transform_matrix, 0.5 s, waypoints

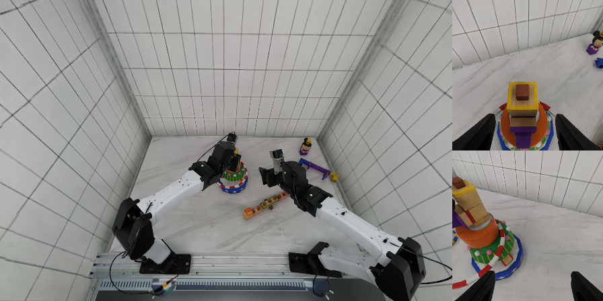R 327 -123 248, 85 31 -43, 34 -94 0, 73. L 377 34 270, 80 -33 -51, -39 -92 0, 56. Camera -129 61 893, 65 0 -76, 0 -100 0
right matrix: 0.402 0.343 0.849 0.327 0.148 -0.939 0.309 -0.123 0.904 0.002 -0.428 0.248; gripper: 0.073
left matrix: 0.465 -0.387 0.796 0.377 -0.198 -0.922 -0.333 0.034 0.863 -0.003 -0.505 0.270; gripper: 0.056

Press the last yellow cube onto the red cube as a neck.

right matrix: 0.398 0.351 0.848 0.326 0.149 -0.937 0.317 -0.123 0.905 0.000 -0.425 0.249
left matrix: 0.460 -0.369 0.808 0.399 -0.187 -0.929 -0.318 0.030 0.868 -0.005 -0.496 0.256
